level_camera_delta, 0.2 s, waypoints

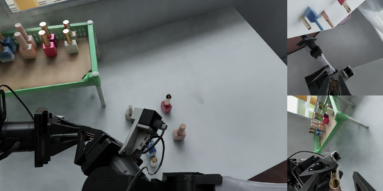R -83 426 148, -55 40 73, 52 85 -8, 59. L -107 437 160, 96 24 15, 2 -58 81, 14. Camera 627, 3 87 50, 100 -3 0

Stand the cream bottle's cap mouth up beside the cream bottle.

R501493500500499502501 L500497502503499500486
